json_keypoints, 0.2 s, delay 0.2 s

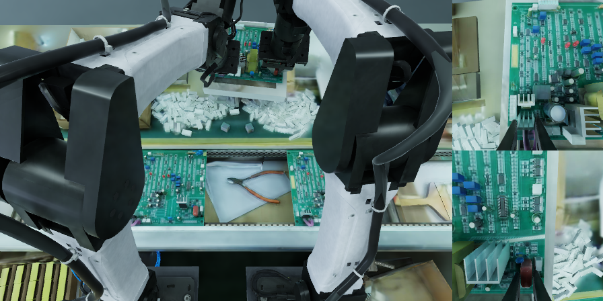R 484 -123 112, 27 -4 -96, -13 -99 0, 11. L 493 16 123, 61 -8 -79, -13 -99 0, 16. Camera 51 -4 556, 43 0 -90, 0 -100 0
{"right": {"points": [451.2, -118.6, 227.2, 485.6, -107.7, 111.7, 481.5, -138.6, 111.7]}, "left": {"points": [420.5, 25.9, 218.3, 490.8, -1.6, 123.4, 495.6, 33.9, 123.4]}}

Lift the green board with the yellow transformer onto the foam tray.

{"right": {"points": [451.2, -118.6, 227.1, 485.3, -109.6, 111.6, 481.7, -136.6, 111.7]}, "left": {"points": [421.4, 24.9, 218.9, 490.9, -1.8, 123.3, 495.6, 32.1, 123.3]}}
